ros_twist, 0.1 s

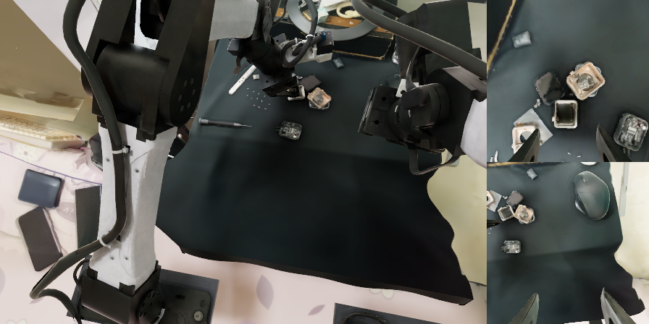R 323 -132 194, 38 -3 -92, -13 -99 -2, 59. L 466 34 59, 12 -46 -88, -96 -27 1, 54. Camera 60 6 681, 32 15 -94, 18 -98 -9

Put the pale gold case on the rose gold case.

right_twist: {linear: {x: 0.000, y: 0.000, z: 0.000}, angular: {x: 0.00, y: 0.00, z: 0.00}}
right_gripper: {position: 0.060}
left_twist: {linear: {x: 0.006, y: 0.002, z: 0.000}, angular: {x: -0.03, y: 0.00, z: -0.02}}
left_gripper: {position: 0.053}
